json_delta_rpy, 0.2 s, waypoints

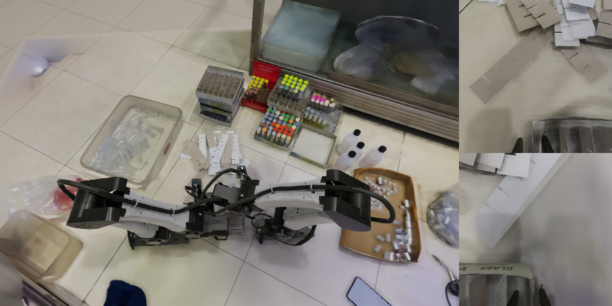R 111 -74 31, 39 0 -92, 0 -100 0, 14. L 112 74 35, 70 0 -71, 0 -100 0, 13. Camera -164 -35 892, 47 0 -88, -5 -100 -2

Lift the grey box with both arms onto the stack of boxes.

{"right": {"position": {"x": -0.9, "y": -2.0, "z": -4.9}, "rotation": {"roll": -1.1, "pitch": 0.2, "yaw": 0.5}, "grip": 0.14}, "left": {"position": {"x": 1.0, "y": 1.0, "z": -3.5}, "rotation": {"roll": 0.5, "pitch": 0.0, "yaw": 0.0}}}
